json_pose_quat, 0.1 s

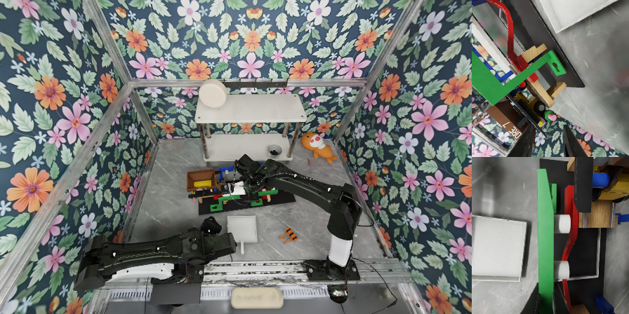R 264 50 160, 11 34 -93, 98 13 16, 11. L 157 179 146, 78 -1 -63, -54 51 -67, 31. Camera -125 84 908, 63 -1 -78, -2 -100 0
{"right": {"position": [0.264, 0.050, 0.160], "rotation": [0.069, -0.640, -0.747, -0.167], "gripper": 0.011}, "left": {"position": [0.157, 0.179, 0.146], "rotation": [0.372, -0.443, 0.787, -0.216], "gripper": 0.031}}

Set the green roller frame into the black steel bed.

{"right": {"position": [0.265, 0.046, 0.155], "rotation": [0.068, -0.642, -0.746, -0.161], "gripper": 0.000}}
